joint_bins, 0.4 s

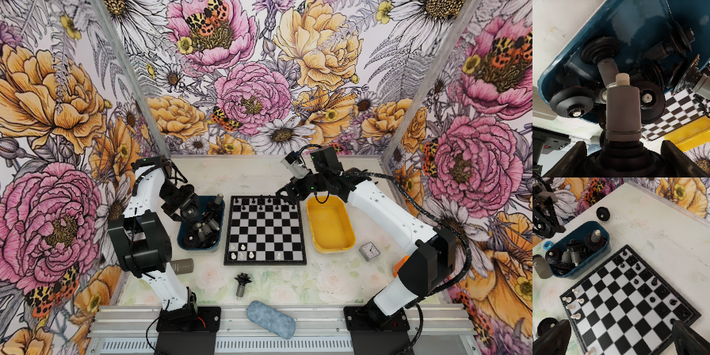R joints 31 93 88 -38 -24 -6, 352 -14 260, 36 68 -64, 78 -59 -20, 91. L joints 13 103 93 -86 18 -35, 308 326 164, -3 -32 -95, 77 -61 19, 65. Camera -129 61 887, 64 -1 -77, 0 -100 1

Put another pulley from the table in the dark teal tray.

128 128 128 128 128 128 255 136 118 95 147 126 126 63
